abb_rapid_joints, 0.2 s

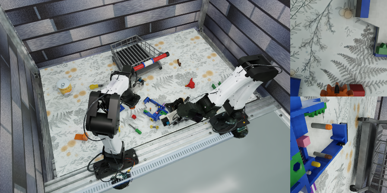R joints 85 83 26 13 51 -50, 158 -20 77, 81 38 -45, 43 15 89, 0. L joints -32 86 57 -52 6 25, 231 142 72, 7 -17 -98, -85 -53 3, 11. Camera -344 303 955, 55 -22 -81, -38 -92 0
T_ROB_R: MoveAbsJ [85.0,82.6,25.6,12.6,51.0,-50.5], vmax, fine, tool0;
T_ROB_R: g_MoveTo 0.0;
T_ROB_L: MoveAbsJ [-31.7,85.8,57.2,-52.4,6.4,25.4], vmax, fine, tool0;
T_ROB_L: g_MoveTo 10.8;

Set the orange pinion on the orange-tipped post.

T_ROB_L: MoveAbsJ [-40.4,85.2,60.0,-51.5,4.4,16.7], vmax, fine, tool0;
T_ROB_L: g_MoveTo 5.9;
